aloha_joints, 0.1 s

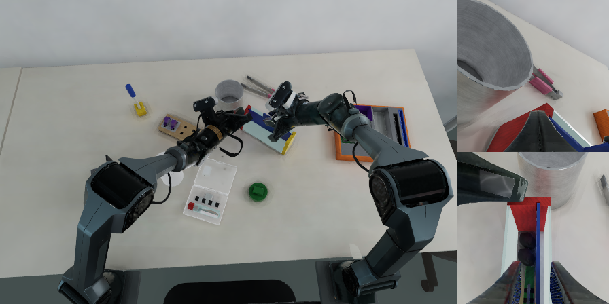R joints 8 111 -68 53 35 -84, 426 -140 107, 38 53 -76, 80 -60 -2, 24. L joints -31 130 -72 3 -28 -50, 461 -55 93, 73 -57 -39, -22 -73 65, 0. Camera 10 -5 860, 39 -1 -92, -5 -100 -1
[-0.546, 2.268, -1.257, 0.047, -0.494, -0.871, 0.00, 0.141, 1.932, -1.183, 0.919, 0.611, -1.468, 0.24]

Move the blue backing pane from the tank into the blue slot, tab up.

[-0.554, 2.302, -1.250, 0.054, -0.448, -0.876, 0.00, 0.144, 1.933, -1.172, 0.920, 0.595, -1.466, 0.21]
